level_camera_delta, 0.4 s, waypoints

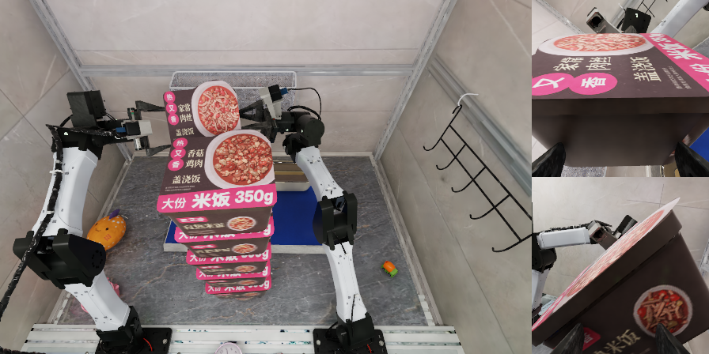R -68 433 555, -96 -16 -21, -19 -13 97, 58. L -249 431 530, 95 10 28, 10 76 -64, 88. Camera 875, 0 77 64, 100 0 0

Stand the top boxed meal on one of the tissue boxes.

R448561518517500502499 L504547523526508505499
